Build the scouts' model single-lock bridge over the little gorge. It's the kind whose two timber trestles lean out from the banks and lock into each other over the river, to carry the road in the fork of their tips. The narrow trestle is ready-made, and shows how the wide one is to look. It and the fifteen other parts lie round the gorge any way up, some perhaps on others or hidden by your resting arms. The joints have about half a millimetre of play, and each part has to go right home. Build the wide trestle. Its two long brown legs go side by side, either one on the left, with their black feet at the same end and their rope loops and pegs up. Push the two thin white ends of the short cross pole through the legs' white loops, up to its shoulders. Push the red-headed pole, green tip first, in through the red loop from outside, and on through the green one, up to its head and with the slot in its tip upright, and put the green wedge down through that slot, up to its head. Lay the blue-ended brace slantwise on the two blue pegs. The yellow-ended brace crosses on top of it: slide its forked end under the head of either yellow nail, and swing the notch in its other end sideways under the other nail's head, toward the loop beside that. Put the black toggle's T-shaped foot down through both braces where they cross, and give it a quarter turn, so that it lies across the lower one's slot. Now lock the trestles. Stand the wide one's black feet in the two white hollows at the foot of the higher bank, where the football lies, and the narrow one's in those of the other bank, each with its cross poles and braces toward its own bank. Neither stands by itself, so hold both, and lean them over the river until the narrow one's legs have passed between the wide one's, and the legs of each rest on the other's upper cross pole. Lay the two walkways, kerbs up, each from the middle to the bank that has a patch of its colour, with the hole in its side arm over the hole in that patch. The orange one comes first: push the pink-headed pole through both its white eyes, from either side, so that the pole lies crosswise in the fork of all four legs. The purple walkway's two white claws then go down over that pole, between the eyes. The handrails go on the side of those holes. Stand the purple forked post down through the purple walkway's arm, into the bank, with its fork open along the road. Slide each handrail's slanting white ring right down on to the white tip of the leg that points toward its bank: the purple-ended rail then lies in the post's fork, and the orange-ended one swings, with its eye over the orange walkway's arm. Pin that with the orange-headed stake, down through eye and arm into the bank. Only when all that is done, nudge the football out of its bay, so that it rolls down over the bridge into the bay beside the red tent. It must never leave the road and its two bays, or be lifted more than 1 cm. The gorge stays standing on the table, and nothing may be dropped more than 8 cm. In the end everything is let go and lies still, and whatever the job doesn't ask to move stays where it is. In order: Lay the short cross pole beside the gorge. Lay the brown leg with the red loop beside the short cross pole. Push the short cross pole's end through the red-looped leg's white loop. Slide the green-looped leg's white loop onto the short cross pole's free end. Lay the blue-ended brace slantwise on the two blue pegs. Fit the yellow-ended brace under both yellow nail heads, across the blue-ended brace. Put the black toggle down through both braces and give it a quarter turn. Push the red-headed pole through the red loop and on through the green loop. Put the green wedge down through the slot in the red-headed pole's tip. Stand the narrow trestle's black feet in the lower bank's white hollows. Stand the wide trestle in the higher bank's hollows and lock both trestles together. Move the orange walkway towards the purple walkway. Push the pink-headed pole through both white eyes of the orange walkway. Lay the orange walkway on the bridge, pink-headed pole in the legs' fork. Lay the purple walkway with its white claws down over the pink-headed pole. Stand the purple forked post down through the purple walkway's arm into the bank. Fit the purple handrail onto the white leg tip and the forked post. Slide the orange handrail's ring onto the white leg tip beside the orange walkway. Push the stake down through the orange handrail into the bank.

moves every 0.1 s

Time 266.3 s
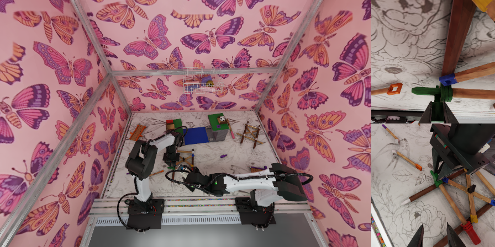C551 R494695312443566549557490581028 L474715330500594466600499496013

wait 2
L501493502502500499490
L501486504503500499490
L501483504
L501479503
L500478501501500500490
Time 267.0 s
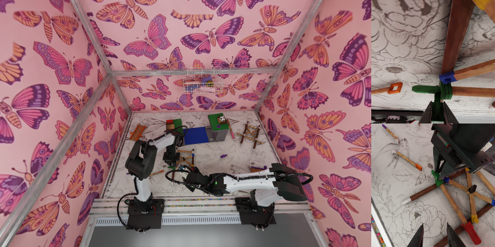C551 R494695312443566549557490581028 L474714331500594467600498496013

L499478498
L498482497
L498485497
L498487498
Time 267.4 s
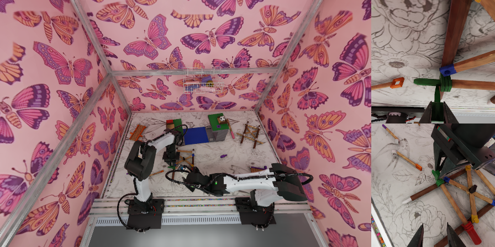C551 R494695312443566549557490581028 L474712331500594467600498496013

L499488499
L499488499
L499489500
L499493500
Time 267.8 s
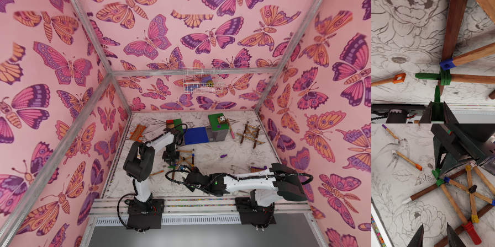C551 R494695312443566549557490581028 L474709331501595467600498496013

L499497499
hold
hold
hold
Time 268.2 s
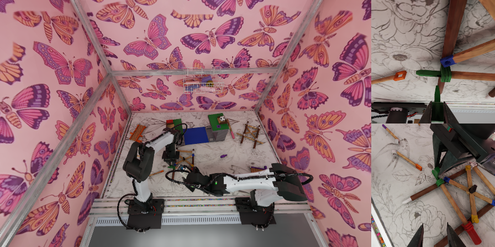C551 R494695312443566549557490581028 L474708330500594467600498496013

hold
L501502503498501500490
L501503506496502500490
L502504506495502500490
L501507504493503500490
L500507502491504500490
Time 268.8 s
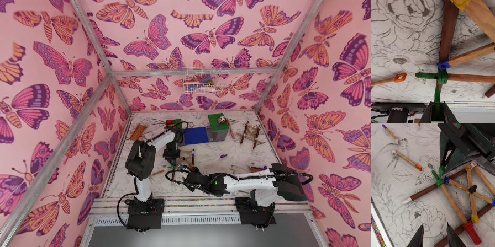C551 R494695312443566549557490581028 L475708333500594466600498495013

L499506500492504499490
L500505499494503499490
L499505495495502499490
L500505495495501499490
